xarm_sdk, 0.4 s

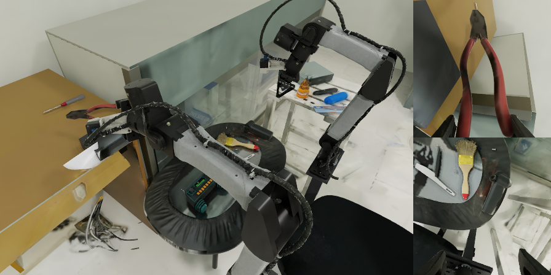R 247 -284 271, 26 12 -96, 40 -92 0, 72. L 462 255 380, 94 -15 -32, 28 -24 93, 53. Camera -56 551 795, 46 -58 -67, -79 -61 0
right.set_servo_cartesian([247.2, -284.3, 271.1, -179.8, -16.6, 23.3])
right.set_gripper_position(656)
left.set_servo_cartesian([461.7, 254.6, 380.2, 109.0, -10.5, 77.5])
left.set_gripper_position(487)

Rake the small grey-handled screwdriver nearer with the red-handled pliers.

right.set_servo_cartesian([247.2, -284.3, 271.3, -179.9, -16.6, 23.4])
right.set_gripper_position(658)
left.set_servo_cartesian([488.8, 262.8, 419.2, 102.2, -6.9, 84.5])
left.set_gripper_position(107)
